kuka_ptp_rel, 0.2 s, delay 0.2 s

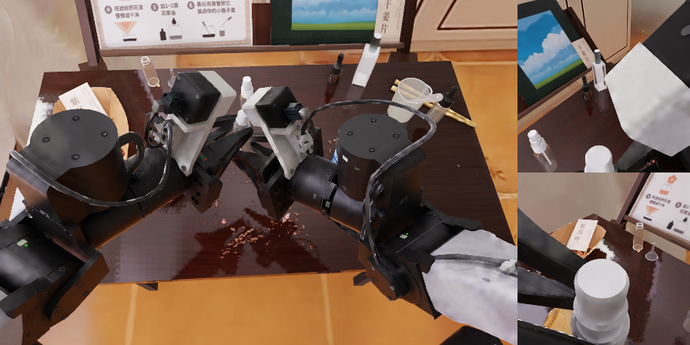R joints 31 72 21 33 -21 -4, 274 7 144, 58 76 -31, 78 -62 -6, 25. L joints -32 60 22 23 16 7, 272 12 192, 65 -72 -25, -75 -65 -6, 19. Camera 49 -2 551, 42 -2 -91, -3 -100 2

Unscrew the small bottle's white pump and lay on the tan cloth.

R: PTP_REL {A1 0.14, A2 0.91, A3 -0.15, A4 -0.11, A5 0.24, A6 0.05}
R: GRIP(13.9)
L: PTP_REL {A1 -0.02, A2 -0.49, A3 1.04, A4 -0.59, A5 0.09, A6 0.19}
L: GRIP(5.8)
